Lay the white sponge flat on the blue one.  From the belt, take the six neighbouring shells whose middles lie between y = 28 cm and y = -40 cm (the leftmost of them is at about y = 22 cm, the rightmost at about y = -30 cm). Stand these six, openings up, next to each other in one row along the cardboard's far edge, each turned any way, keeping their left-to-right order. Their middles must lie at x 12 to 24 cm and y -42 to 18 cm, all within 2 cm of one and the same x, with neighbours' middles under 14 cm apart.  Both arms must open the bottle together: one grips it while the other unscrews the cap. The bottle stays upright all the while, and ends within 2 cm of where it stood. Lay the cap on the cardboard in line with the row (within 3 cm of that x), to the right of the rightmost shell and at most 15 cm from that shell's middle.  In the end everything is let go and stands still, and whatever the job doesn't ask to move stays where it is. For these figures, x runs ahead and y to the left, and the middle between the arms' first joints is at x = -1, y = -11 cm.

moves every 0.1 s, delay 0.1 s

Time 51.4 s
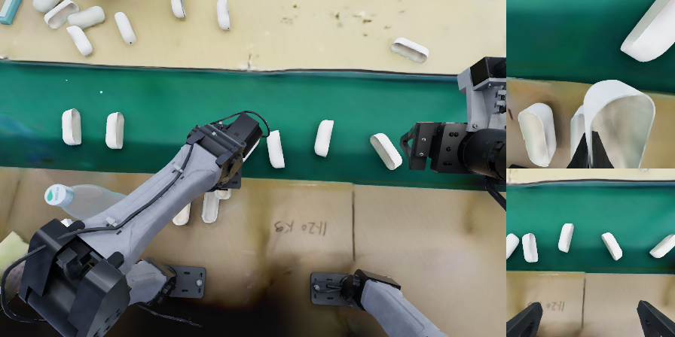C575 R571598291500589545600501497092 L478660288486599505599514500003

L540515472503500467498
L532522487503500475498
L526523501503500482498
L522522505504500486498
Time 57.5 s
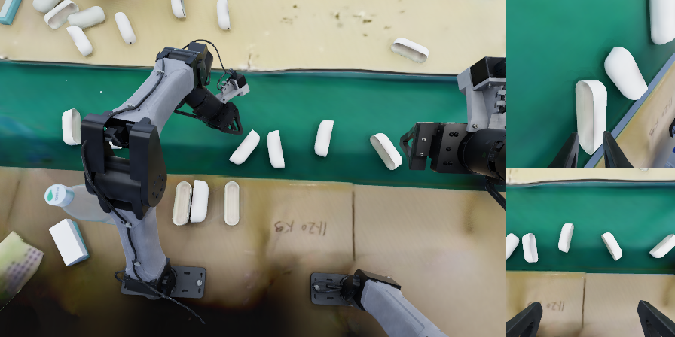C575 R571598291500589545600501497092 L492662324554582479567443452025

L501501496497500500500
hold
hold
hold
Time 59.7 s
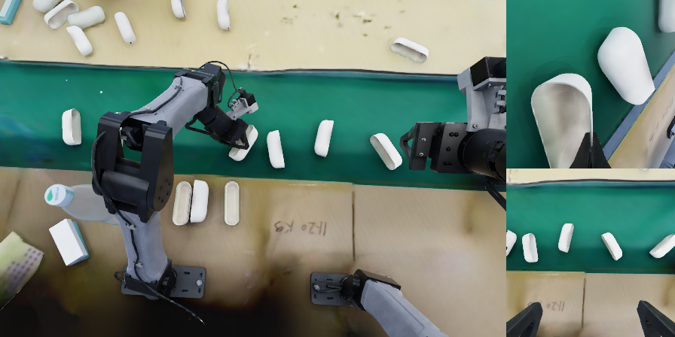C575 R571598291500589545600501497092 L498670316555579474566439456000

L497503502
L498495502
L498486502
L498470502
L499454502
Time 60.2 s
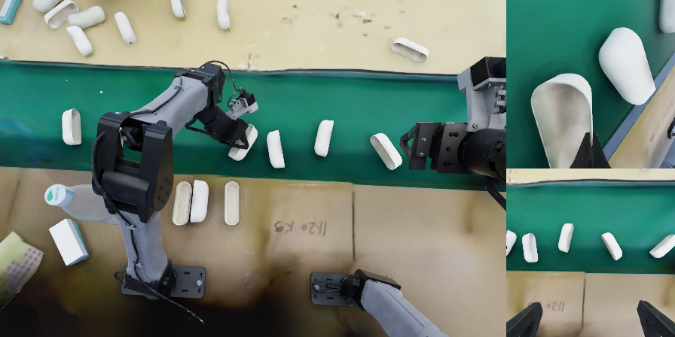C575 R571598291500589545600501497092 L497670317554580475567441455000

L501448498
L503446491497500497500
L503459485494500496500
L503472483492500496500
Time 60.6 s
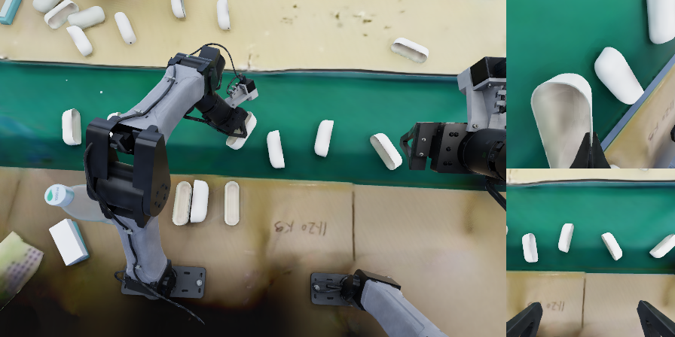C575 R571598291500589545600501497092 L496661322551584481569447450000

L503480483492500496500
L504482485493500496500
L505482487494500495500
L505482487494500495500
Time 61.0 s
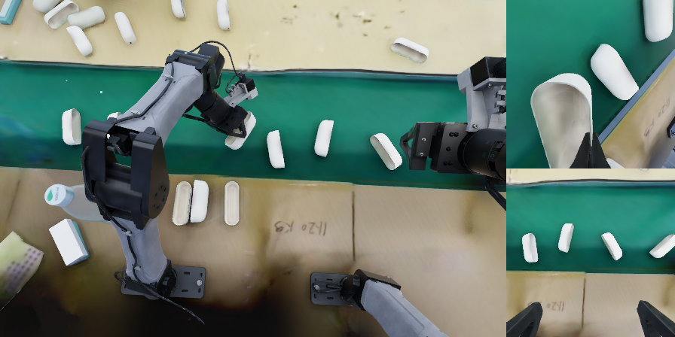C575 R571598291500589545600501497092 L496660321550584480569447451000

L505482488494500495500
L505484490495500495500
L504488492496501496500
L502495493497501498500
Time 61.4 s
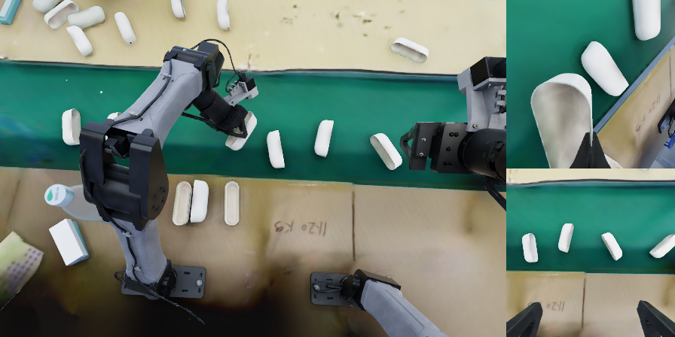C575 R571598291500589545600501497092 L497656319553582477568443453000

L500499496
L499502498
L499502500
L499502501
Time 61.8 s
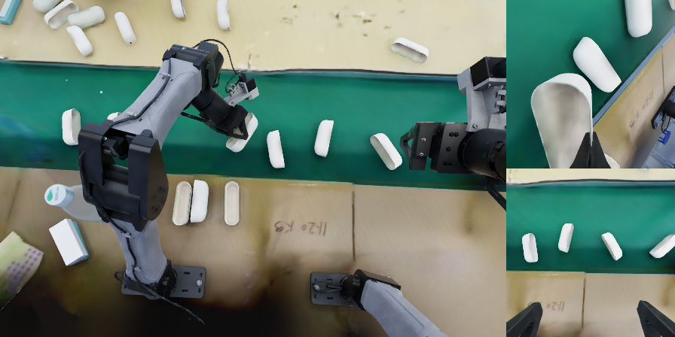C575 R571598291500589545600501497092 L497655317554580475566441454000

L499502501
L499502501
L499502501
L500502501
L499502501
L500502501
L500502501
L500502501
L500502501
L500502501
hold
L502502493501497504500
L504502486502495507500
L508502466504488515500
L515499452507483522500
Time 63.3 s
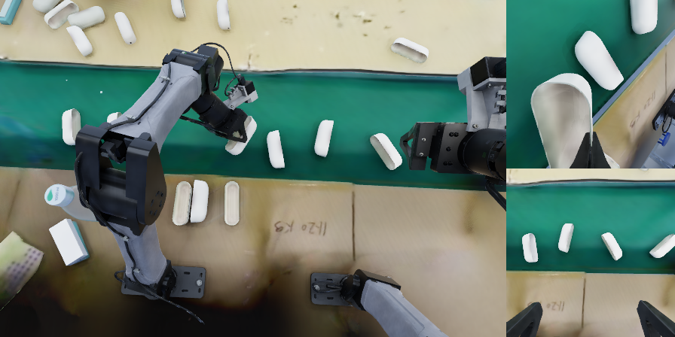C575 R571598291500589545600501497092 L497656314551582476570443456000

L520498443511479528500
L520498446514474532500
L516504450514470533500
L511508451514466534500
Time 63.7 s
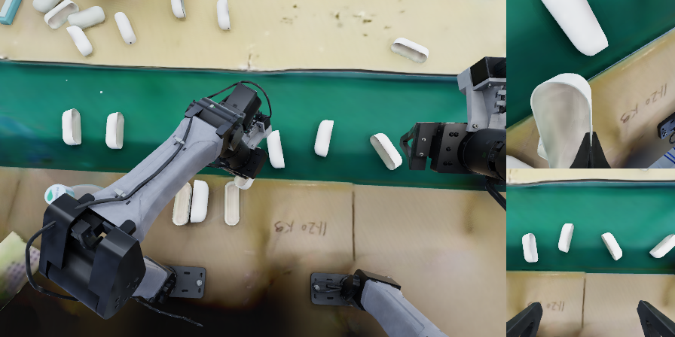C575 R571598291500589545600501497092 L504654290530595487585468459000

L504516463513467530500
L498521472512469526500
L491528489510475518500
L487534500508481512500
